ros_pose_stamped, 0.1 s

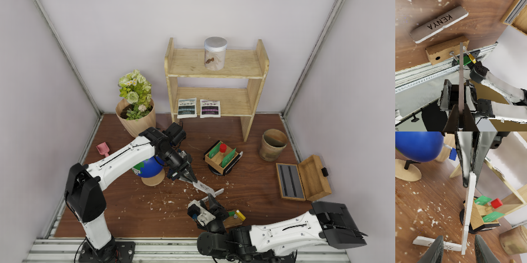R 148 -73 153, 94 27 -22, 35 -71 61, 37. L 204 -27 199, -40 -66 -64, 30 -75 58, 6. Camera -125 -42 883, 64 0 -77, 0 -100 0
right_pose: {position: {x: 0.1480, y: -0.0732, z: 0.1527}, orientation: {x: 0.692, y: 0.358, z: 0.614, w: 0.122}}
right_gripper: {position: 0.0367}
left_pose: {position: {x: 0.2040, y: -0.0269, z: 0.1990}, orientation: {x: 0.903, y: 0.075, z: -0.248, w: 0.343}}
left_gripper: {position: 0.0059}

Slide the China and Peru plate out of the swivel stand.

right_pose: {position: {x: 0.1506, y: -0.0780, z: 0.1584}, orientation: {x: 0.693, y: 0.343, z: 0.621, w: 0.128}}
right_gripper: {position: 0.0362}
left_pose: {position: {x: 0.2040, y: -0.0269, z: 0.1990}, orientation: {x: 0.903, y: 0.074, z: -0.247, w: 0.343}}
left_gripper: {position: 0.0000}
